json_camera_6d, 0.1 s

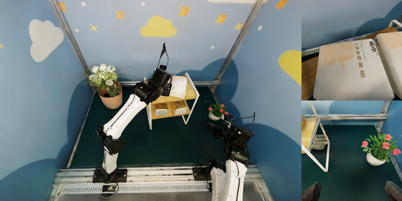R 406 146 751, -1 -43 90, 100 1 2, 92. L 59 -87 712, 23 -29 93, 96 25 -16, 77. Camera 875, 2 -63 -78
{"right": {"position": [0.406, 0.146, 0.751], "rotation": [0.017, -0.902, -0.431, 1.000, 0.011, 0.016], "gripper": 0.092}, "left": {"position": [0.059, -0.087, 0.712], "rotation": [0.185, -0.925, -0.331, 0.955, 0.248, -0.161], "gripper": 0.077}}

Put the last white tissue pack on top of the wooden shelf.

{"right": {"position": [0.406, 0.146, 0.751], "rotation": [0.018, -0.902, -0.431, 1.000, 0.012, 0.016], "gripper": 0.091}, "left": {"position": [0.059, -0.087, 0.712], "rotation": [0.188, -0.925, -0.331, 0.955, 0.252, -0.160], "gripper": 0.042}}
